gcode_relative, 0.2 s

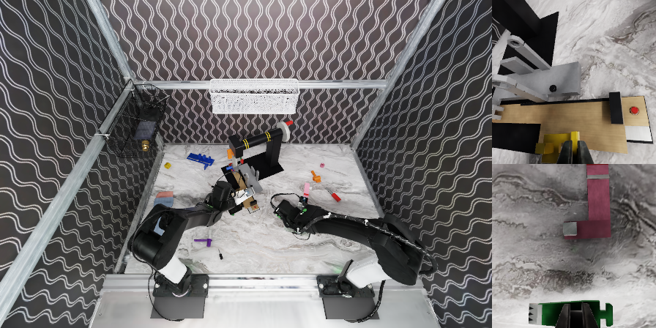R 220 -152 54, 37 -16 -92, -32 -95 4, 9. L 344 83 79, 60 -54 -60, -80 -44 -41, 6. Camera -125 62 900, 63 0 -78, 0 -100 0

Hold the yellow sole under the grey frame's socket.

T1 G91 G1 X8.0 Y19.2 Z0.2 A-0.2 B0.0 C-2.6 S0.0
T2 G91 G1 X19.8 Y13.2 Z-1.6 A-0.2 B0.0 C-1.4 S0.0
